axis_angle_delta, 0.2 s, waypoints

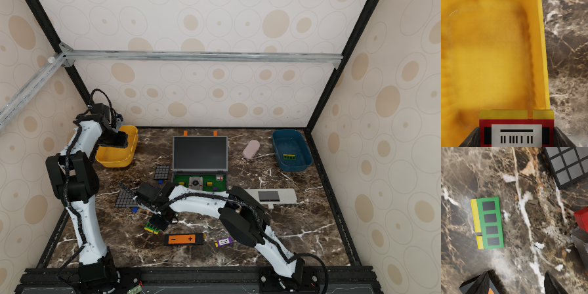R 197 146 52, 10 23 -97, 90 -43 -1, 50. L 527 388 116, 38 1 -92, -8 -100 -5, 59. Camera -129 -50 875, 65 -2 -76, -1 -100 2

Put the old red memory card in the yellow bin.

right position: -1.3 4.1 -0.4; rotation: -0.66 0.27 0.70 5.0; gripper: 5.1
left position: 4.2 4.4 -0.6; rotation: -0.28 -0.50 0.82 9.3; gripper: 5.3
